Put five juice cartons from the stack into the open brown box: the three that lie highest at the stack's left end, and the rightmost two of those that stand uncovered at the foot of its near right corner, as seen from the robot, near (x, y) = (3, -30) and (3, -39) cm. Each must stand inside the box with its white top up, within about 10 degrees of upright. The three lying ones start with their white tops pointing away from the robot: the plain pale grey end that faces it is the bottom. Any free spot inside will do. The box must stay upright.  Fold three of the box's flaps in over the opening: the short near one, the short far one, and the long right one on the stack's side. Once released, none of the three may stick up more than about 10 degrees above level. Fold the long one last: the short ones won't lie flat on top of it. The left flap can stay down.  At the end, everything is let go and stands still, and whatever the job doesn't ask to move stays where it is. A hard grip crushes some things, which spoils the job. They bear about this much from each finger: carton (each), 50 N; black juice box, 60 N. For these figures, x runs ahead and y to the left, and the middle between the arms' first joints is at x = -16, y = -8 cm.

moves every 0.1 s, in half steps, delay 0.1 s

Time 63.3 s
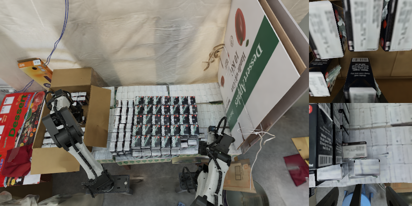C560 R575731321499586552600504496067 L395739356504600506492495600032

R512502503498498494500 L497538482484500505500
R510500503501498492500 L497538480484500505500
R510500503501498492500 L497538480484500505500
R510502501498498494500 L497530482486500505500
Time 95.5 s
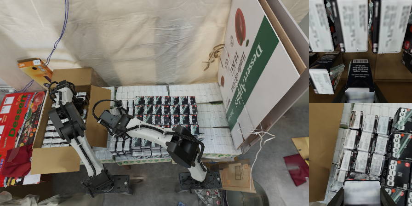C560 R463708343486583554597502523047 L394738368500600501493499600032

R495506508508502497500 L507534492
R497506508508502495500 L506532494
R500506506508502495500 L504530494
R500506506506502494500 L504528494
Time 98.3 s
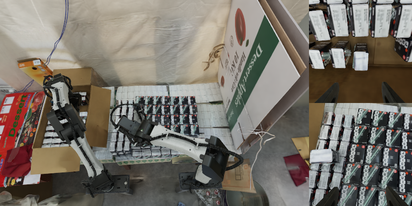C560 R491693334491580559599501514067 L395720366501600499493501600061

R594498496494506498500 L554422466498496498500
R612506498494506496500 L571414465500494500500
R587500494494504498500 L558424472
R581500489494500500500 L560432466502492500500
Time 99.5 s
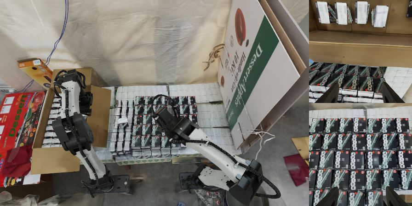C560 R526689339499579561600500501067 L422703356501600499488501599061

R514518477490490499500 L567458454500488500500
R512522477490492499500 L580458445498488498500
R511520479490494499500 L591460452500490500500
R511518479492496499500 L591466454500488500500
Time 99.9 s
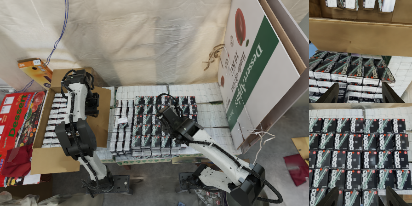C560 R527691338498581559600499504067 L434700352501600499487501599061

R511512483494496502500 L589476454498486498500
R509506489 L587488458498484498500
R504502494 L583492461498484500500
L574494467500484500500
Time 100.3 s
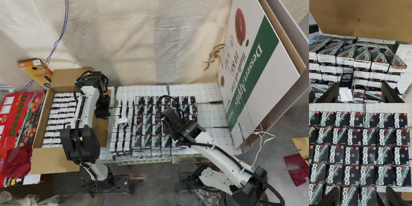C560 R528692336496582558600500506067 L449701347501600496484504599061

L560490476504486500500
L546488479506486498500
L537486484506488498500
L531486486506490498500
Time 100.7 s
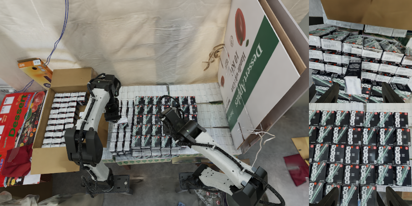C560 R528692336496582557600501506067 L456702345500600495481505598061

L527486488506492498500
L523488488506492498500
L521486487506494498500
L521484487506494498500
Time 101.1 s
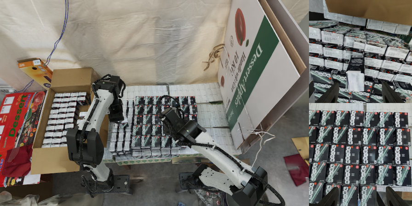C560 R528692336496582557600501506067 L460703344500600495479505598061

L521484487506494498500
L519482487506496498500
L513482489506496498500
L507482490506496498500
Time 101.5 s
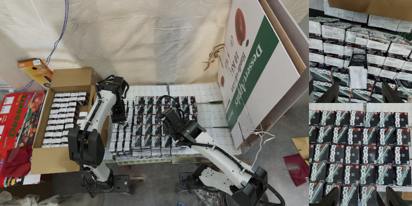C560 R528692336496582557600501506067 L462703344500600496478504597061

L503482490506496498500
L503482490506498498500
L503480490506498498500
L503480490506498498500
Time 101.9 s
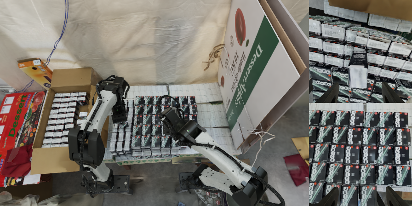C560 R528692336496582557600501506067 L462703344500600496477504597061

L503482490
L501492492
L500500494
L500504496
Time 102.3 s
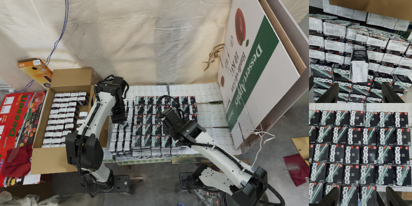C560 R528692336496582557600500506067 L462700343500600500476500597061

hold
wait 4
L500520502498504500500
L500536506498508500500
L501542510498510500500
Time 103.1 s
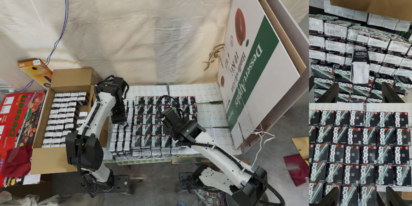C560 R528692336496582557600500506067 L462703342500600497477503597061

L503540516502508498500
L503536518504508498500
L501536516504506498500
L501530516504506498500
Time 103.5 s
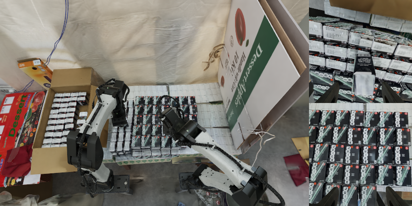C560 R528692336496582557600500506067 L462707341500600496478503598061

L501526516504504498500
L501524514504504498500
L501524510
L501524510
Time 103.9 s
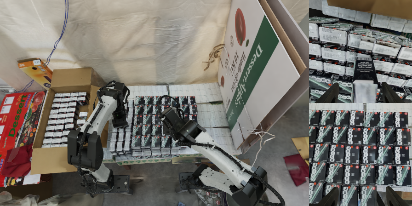C560 R528692336496582557600500506067 L462710341500600496478504598061

L501516512504504498500
L501508516506504498500
L501504516506504498500
L501504514504504498500
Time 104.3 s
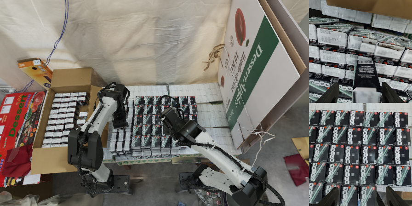C560 R528692336497582557600500506067 L462712341500600497478503598061

L501504512
L501504512
L501504510
L499504508
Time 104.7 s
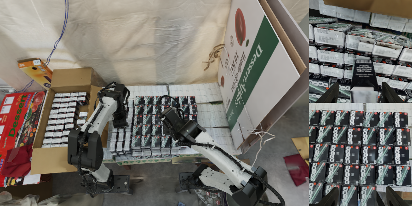C560 R528692336497582557600500506067 L462712342500600498480502598061

L500504504
L500504502
L502504500
L502504498
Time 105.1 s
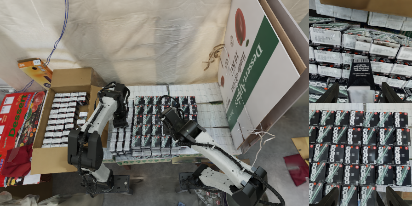C560 R528692336497582557600500506067 L462712343500600499481501598061

hold
hold
hold
L500500500500498500493
L500500500500498500493
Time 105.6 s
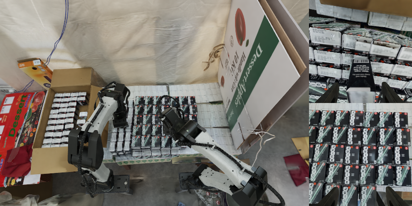C560 R528692336497582557600500506067 L462712343500600499481501598059

L500500500500498500486
L500500500500500500486
L500500500500500500486
L500500500500500500486
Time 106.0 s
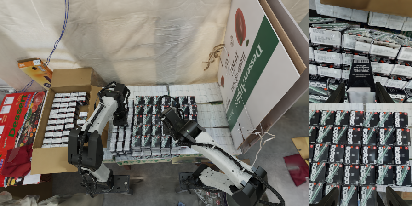C560 R528692336497582557600500506067 L462712343500600499481501598039

L500500500500500500487
L500500498500500500493
L500500498500500500494
L498500498500500500495
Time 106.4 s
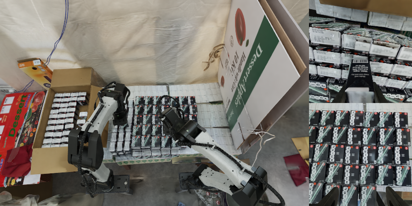C560 R528692336497582557600500506067 L462712343500600499481501598032

L498500498500500500495
L491470487500500500505
L484440477
L460434493
L439428512504502500500
L426432533508506501500
L447452520504508502500
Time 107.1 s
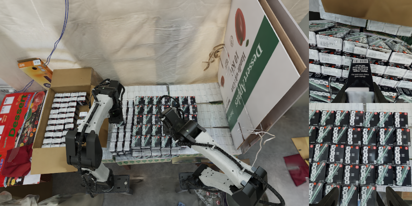C560 R528692336497582557600500506067 L453704346501600501478499598032

L447472518500512504500
L439486520498512504500
L422486531500512504500
L434482528504510504500
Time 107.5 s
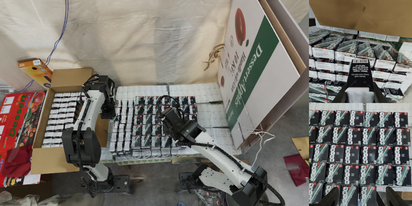C560 R528692336497582557600500506067 L445704349501600500480500598032

L436482526504512506500
L432482526504514506500
L419482535506512506500
L406482534506510506500
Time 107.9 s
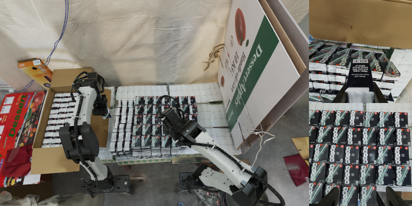C560 R528692336497582557600500506067 L435704354501600502482498598032

L408482534505512508500
L412482534505514508500
L412484532503514508500
L410484532503514508500
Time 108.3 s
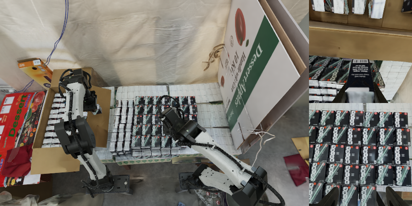C560 R528692336497582557600500506067 L421704360500600505484495599032

L410484530503514508500
L410484528504514506500
L412484528504512506500
L412486530502512506500
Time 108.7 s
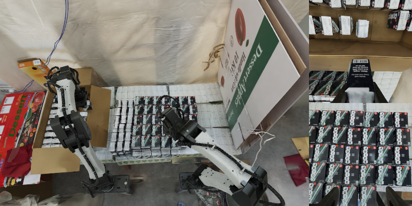C560 R528692336497582557600500506067 L406704366498600508488492599032

L427508535500512504500
L441528538496510502500
L451544537494510500500
L468554536492508497500
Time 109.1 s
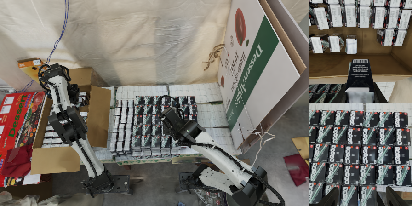C560 R528692336497582557600500506067 L396709373498600507491493599032

L480560531492506497500
L490562529492504497500
L495538520
L495540522498502500500
